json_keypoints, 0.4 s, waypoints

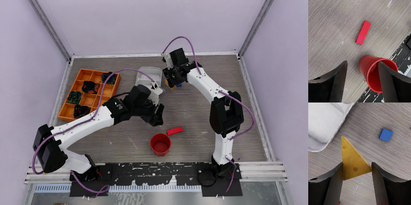R 437 -109 130, 49 28 -83, 50 -87 0, 45. L 212 -25 176, 28 -66 -70, -72 -62 31, 53. Camera -141 -35 952, 49 3 -87, -1 -100 -4
{"right": {"points": [378.6, -142.3, 229.7, 420.8, -80.9, 130.1, 453.2, -137.1, 130.4]}, "left": {"points": [179.0, 54.9, 259.2, 186.1, -47.4, 186.9, 238.7, -1.8, 164.5]}}

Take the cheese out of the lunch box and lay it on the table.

{"right": {"points": [389.6, -202.1, 243.3, 433.5, -139.4, 150.3, 448.4, -152.8, 150.5]}, "left": {"points": [186.9, -9.2, 247.3, 180.2, -93.8, 155.1, 239.8, -54.8, 143.3]}}
